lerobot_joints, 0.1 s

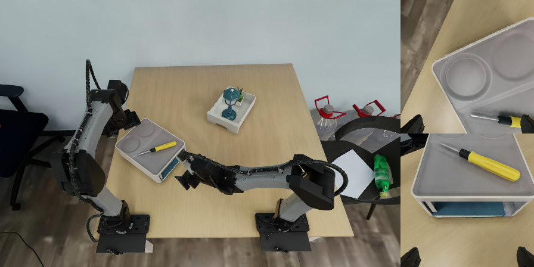R joints 69 87 43 8 13 9, 185 67 119, 50 66 -57, 80 -60 1, 93. L joints -4 93 90 -76 -8 -33, 326 311 196, 20 12 -97, 50 -87 0, 93. Camera -195 -15 930, 56 2 -83, -1 -100 -3
{"right_j1.pos": 69.3, "right_j2.pos": 87.1, "right_j3.pos": 43.1, "right_j4.pos": 8.3, "right_j5.pos": 13.3, "right_j6.pos": 8.7, "right_grip.pos": 99, "left_j1.pos": -3.6, "left_j2.pos": 92.7, "left_j3.pos": 89.9, "left_j4.pos": -76.3, "left_j5.pos": -7.5, "left_j6.pos": -33.0, "left_grip.pos": 100}

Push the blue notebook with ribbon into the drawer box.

{"done": true}
